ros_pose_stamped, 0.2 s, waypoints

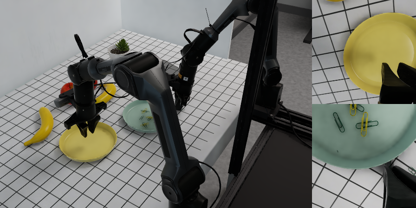R 244 -99 12, 16 9 -98, 54 -84 1, 9. L 388 222 56, 9 -2 -100, -19 -98 0, 21. Camera -249 799 776, 44 -67 -59, -83 -55 1
right_pose: {position: {x: 0.2443, y: -0.0990, z: 0.0124}, orientation: {x: -0.956, y: -0.279, z: -0.090, w: 0.023}}
right_gripper: {position: 0.0086}
left_pose: {position: {x: 0.3885, y: 0.2223, z: 0.0557}, orientation: {x: 0.994, y: -0.094, z: 0.047, w: 0.006}}
left_gripper: {position: 0.0209}

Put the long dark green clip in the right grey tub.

right_pose: {position: {x: 0.2447, y: -0.0979, z: 0.0354}, orientation: {x: -0.955, y: -0.278, z: -0.100, w: 0.030}}
right_gripper: {position: 0.0000}
left_pose: {position: {x: 0.3885, y: 0.2222, z: 0.0557}, orientation: {x: 0.994, y: -0.094, z: 0.047, w: 0.006}}
left_gripper: {position: 0.0203}
